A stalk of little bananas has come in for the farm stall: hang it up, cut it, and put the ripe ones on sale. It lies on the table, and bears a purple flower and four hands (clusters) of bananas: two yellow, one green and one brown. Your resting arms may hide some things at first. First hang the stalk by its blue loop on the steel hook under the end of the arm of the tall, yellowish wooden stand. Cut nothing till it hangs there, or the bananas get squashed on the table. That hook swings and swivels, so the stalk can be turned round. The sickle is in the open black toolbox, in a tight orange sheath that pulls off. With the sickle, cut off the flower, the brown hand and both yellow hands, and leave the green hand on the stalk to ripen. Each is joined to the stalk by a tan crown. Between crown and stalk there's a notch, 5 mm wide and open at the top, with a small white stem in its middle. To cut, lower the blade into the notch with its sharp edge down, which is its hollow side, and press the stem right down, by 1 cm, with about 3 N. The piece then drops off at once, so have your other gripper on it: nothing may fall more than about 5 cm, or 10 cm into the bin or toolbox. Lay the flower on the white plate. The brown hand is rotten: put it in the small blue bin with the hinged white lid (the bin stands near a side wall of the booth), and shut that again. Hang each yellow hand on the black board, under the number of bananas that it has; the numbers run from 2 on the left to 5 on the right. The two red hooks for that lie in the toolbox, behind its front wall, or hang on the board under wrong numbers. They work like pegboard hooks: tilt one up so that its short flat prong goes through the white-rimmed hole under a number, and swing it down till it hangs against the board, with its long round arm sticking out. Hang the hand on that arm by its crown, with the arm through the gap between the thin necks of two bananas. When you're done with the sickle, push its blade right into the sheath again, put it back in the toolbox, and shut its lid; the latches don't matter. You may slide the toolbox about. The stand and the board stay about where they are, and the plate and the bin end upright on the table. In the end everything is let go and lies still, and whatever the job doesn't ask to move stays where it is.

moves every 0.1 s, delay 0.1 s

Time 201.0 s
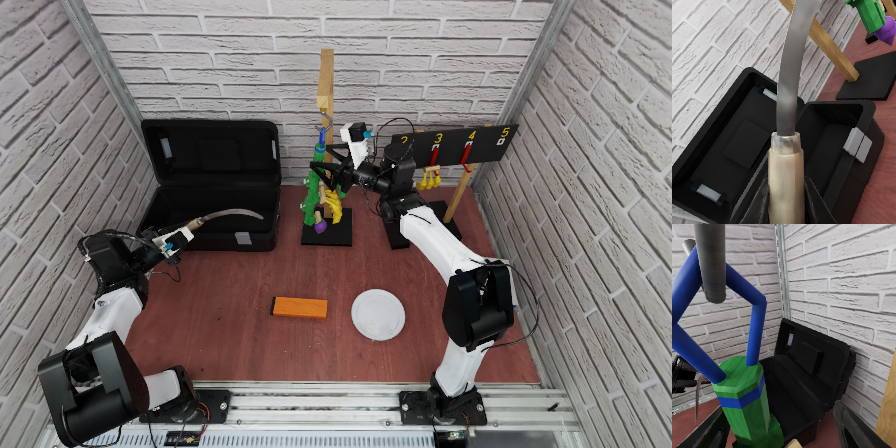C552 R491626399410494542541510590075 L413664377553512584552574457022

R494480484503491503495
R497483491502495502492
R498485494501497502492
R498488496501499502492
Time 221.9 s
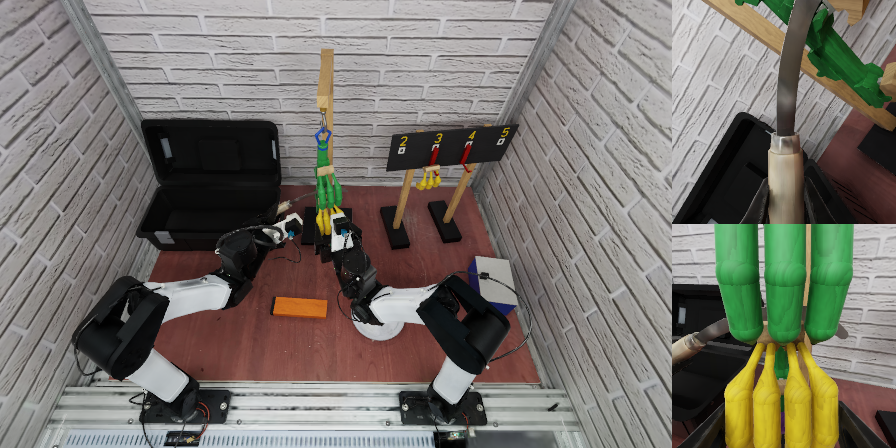C552 R498666384470493595596500530074 L465665394528498596553583486022

R500496498
R499498498 L500502500
L500502500
L500502500
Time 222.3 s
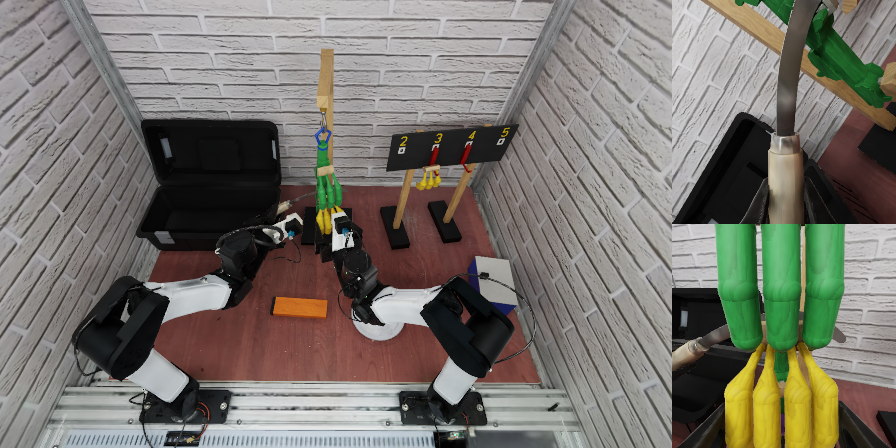C552 R498665384470493595595501530074 L465665394528498596553584487022

hold
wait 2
R501505498 L501496500
R502510496 L501491499
R502513494 L502486499500499500490
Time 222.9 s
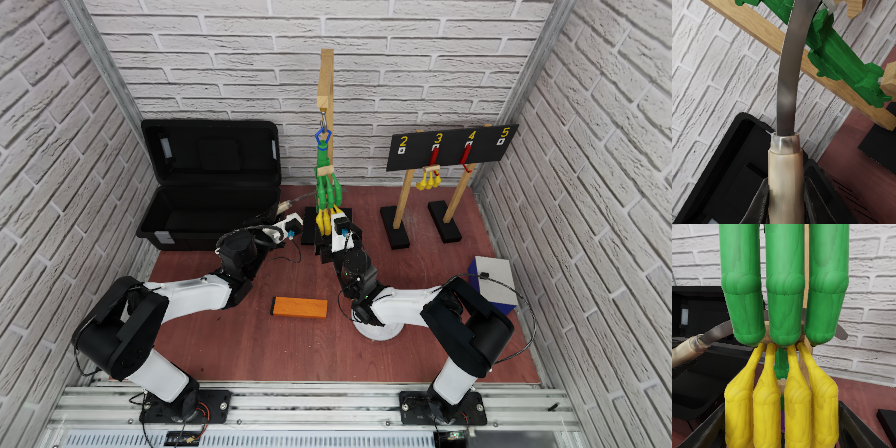C552 R498666383470494595595501530074 L465665394528498596553584486022

R502512493 L503481498
R504509485 L504478496
R507508477 L503475493502499498490
R510506472 L504472490503499497490
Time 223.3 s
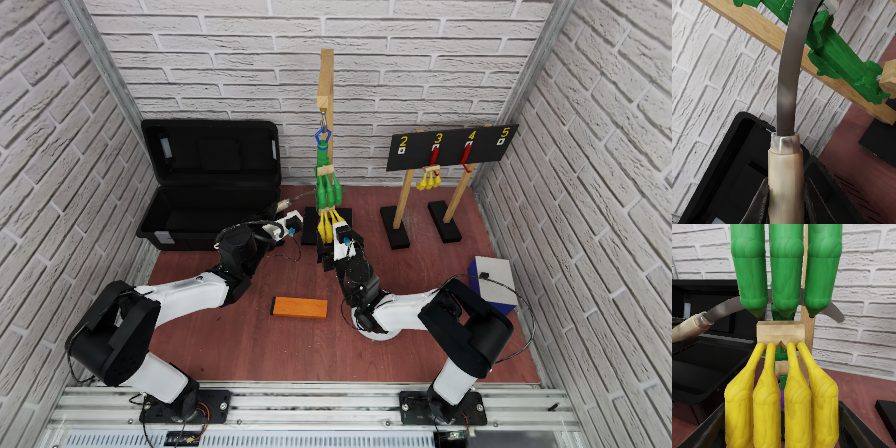C552 R499671379469495595595500531074 L464664394527502596550585484022

R512497470503502502500 L506469489504500495490
R524488487505503505500 L505469490504500494490
R535486503505504505500 L505469491505500493490
R543486514505504505500 L505468491506500493490
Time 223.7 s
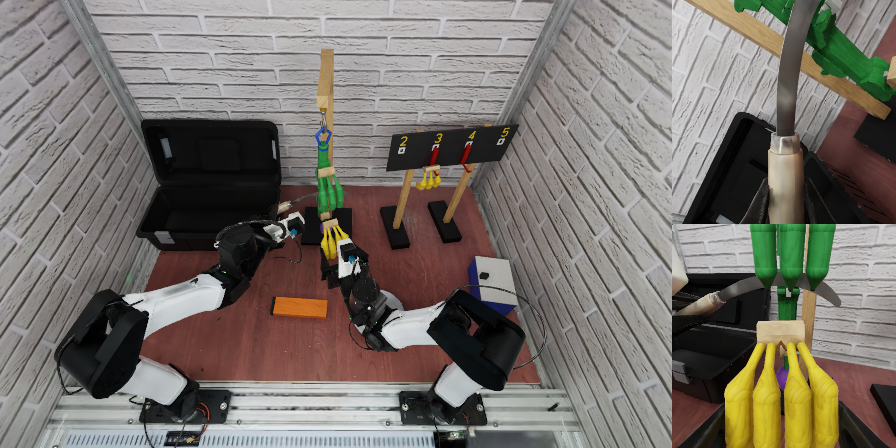C552 R504673371468495595595500532074 L465663391527506596547586481022

R533488513504502504500 L505469493507500492490
R528489509504499504500 L504469495508500492490
R528491508503497503500 L503469497508500491490
R535492508503497503500 L503470498508500491490
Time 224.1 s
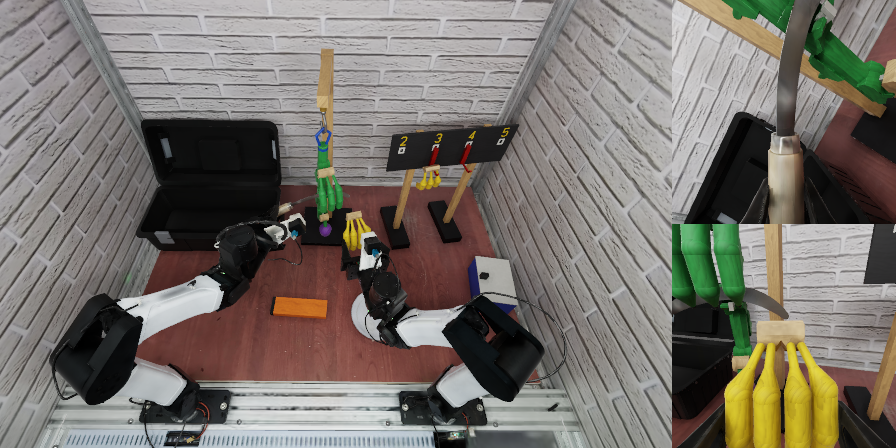C552 R517670375475492596597503526074 L466662390526508596546587480022

R527492507503498503500 L503469498508500491490
R524495504503496502500 L500468496509500491490
R526497503502496502500 L496469495508500491490
R536496503503497502500 L491474495507500492490
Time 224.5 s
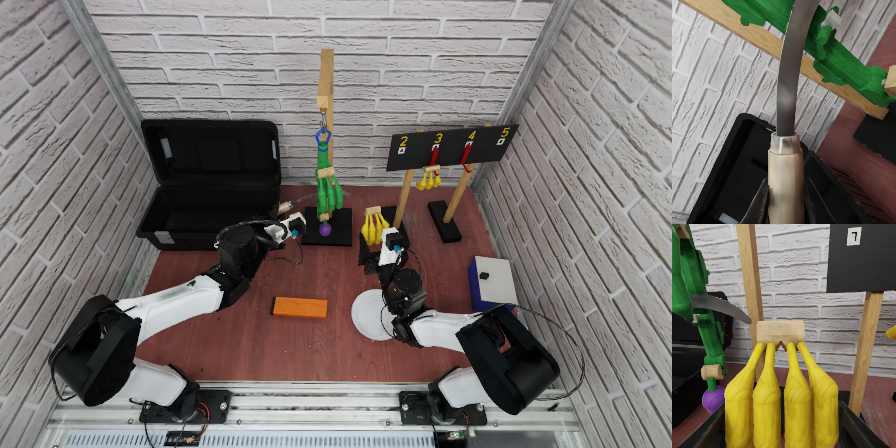C552 R529668378476489597597505524074 L466660389526506596547586482022

R527493502503497502500 L492481497505500493490
R524494499503496502500 L490488496504500495490
R526495498503496501500 L486493496503500496490
R535495497503497501500 L483496495502501496490
